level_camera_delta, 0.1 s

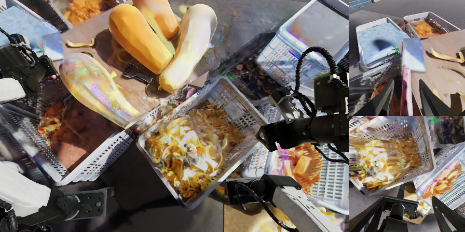R 309 451 104, -6 98 18, 95 0 30, 94. L -501 549 402, -32 54 78, 94 4 35, 50. Camera 611, 3 95 32, 100 -4 0

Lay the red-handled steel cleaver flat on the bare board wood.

R500500500500500500500 L500429470501500501499
